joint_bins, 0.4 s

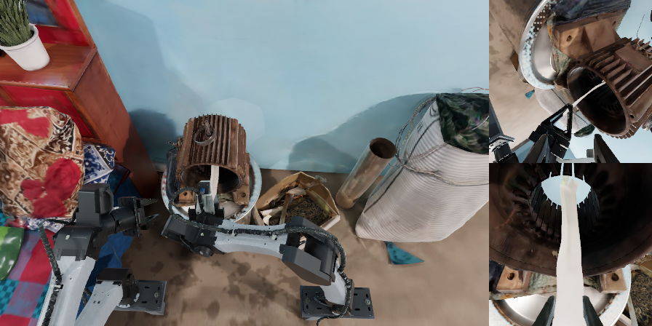R joints 74 116 84 -33 60 58, 259 75 540, 89 -3 -46, 0 -100 7, 25. L joints 0 39 41 -51 31 -99, 200 224 596, 57 -51 -65, 80 15 58, 41. Camera -119 -26 1373, 52 0 -85, 3 -100 1

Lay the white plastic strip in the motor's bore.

128 128 128 128 129 128 50 128 128 128 128 128 128 115
